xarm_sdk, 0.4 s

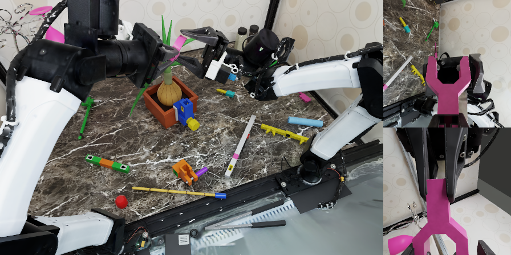R 249 14 390, 20 90 39, 11 -42 90, 58. L 201 54 406, 40 -81 -44, 3 -47 88, 18. Camera -237 166 730, 59 -21 -78, -34 -94 0
right.set_servo_cartesian([248.7, 14.1, 389.8, 66.3, -10.6, 172.2])
right.set_gripper_position(523)
left.set_servo_cartesian([201.4, 54.3, 406.2, 116.4, -9.3, 21.7])
left.set_gripper_position(161)

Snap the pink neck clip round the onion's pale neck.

right.set_servo_cartesian([236.1, -44.7, 388.1, 65.6, -10.7, 172.6])
right.set_gripper_position(850)
left.set_servo_cartesian([209.6, 67.0, 331.9, 129.6, -20.8, 25.9])
left.set_gripper_position(0)
